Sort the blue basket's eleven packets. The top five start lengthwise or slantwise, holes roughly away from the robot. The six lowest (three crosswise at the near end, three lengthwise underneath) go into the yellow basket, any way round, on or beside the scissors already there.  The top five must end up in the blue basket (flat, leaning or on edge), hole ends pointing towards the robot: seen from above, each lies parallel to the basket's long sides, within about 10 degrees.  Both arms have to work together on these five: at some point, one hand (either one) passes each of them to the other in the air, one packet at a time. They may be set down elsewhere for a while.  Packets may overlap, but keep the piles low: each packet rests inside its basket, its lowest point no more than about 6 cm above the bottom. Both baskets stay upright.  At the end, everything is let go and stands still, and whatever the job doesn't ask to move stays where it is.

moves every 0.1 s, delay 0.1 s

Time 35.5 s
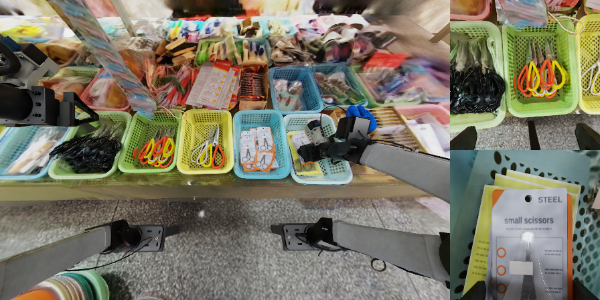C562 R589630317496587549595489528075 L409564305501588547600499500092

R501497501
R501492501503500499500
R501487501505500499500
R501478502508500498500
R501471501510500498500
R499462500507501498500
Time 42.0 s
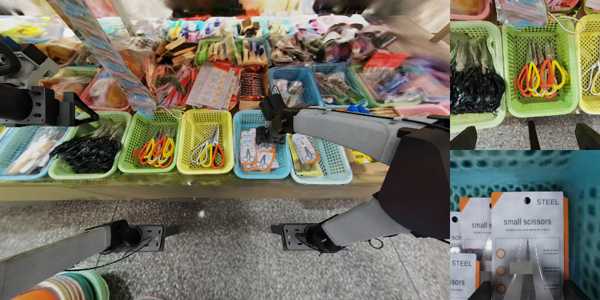C562 R545629328505595532600496497064 L409564305501588547600499500092

R500500500500500501488
R500499500500500501494
R500499499500500501494
R498493500502500501494
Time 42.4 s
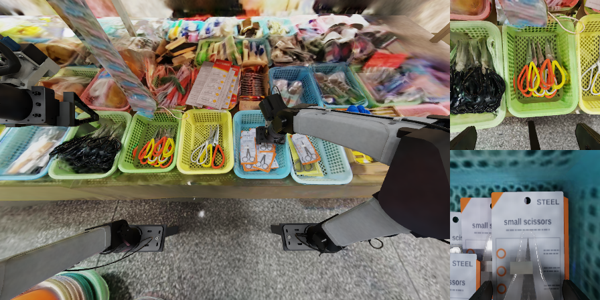C562 R545629329504595532600497497064 L409564305501588547600499500092

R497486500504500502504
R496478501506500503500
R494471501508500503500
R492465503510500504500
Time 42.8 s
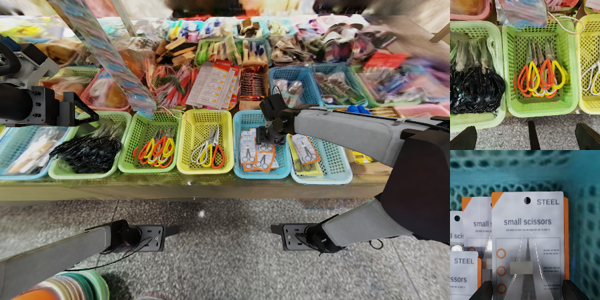C562 R544627328503594534600498496064 L409564305501588547600499500092

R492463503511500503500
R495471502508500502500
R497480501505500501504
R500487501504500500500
